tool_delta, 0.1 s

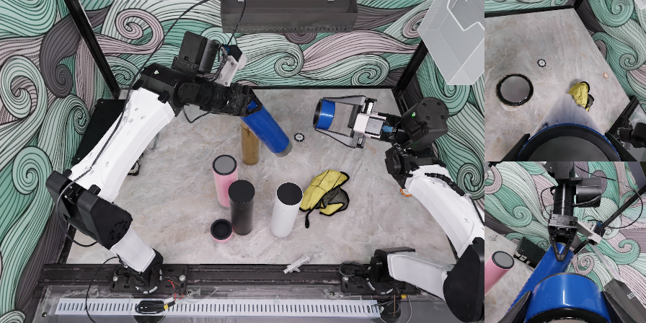R 170 475 430, -97 -9 20, 21 -70 68, 63. L 4 514 498, 67 65 36, 72 -45 -53, 65. Camera 858, -1 83 55, 100 1 0

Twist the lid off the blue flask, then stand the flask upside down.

R500500500500500500485 L468480534535479517482
